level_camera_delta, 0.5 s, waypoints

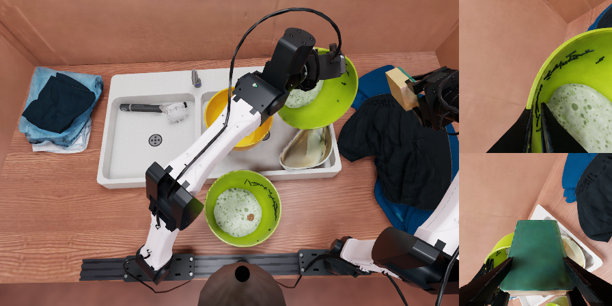R 379 515 347, -18 67 72, 48 70 -52, 55. L 183 520 462, 58 36 73, 23 79 -57, 7. Camera 887, -3 93 38, 100 4 0

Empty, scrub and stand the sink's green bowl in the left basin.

R500500500500500500460 L538556484525509521493
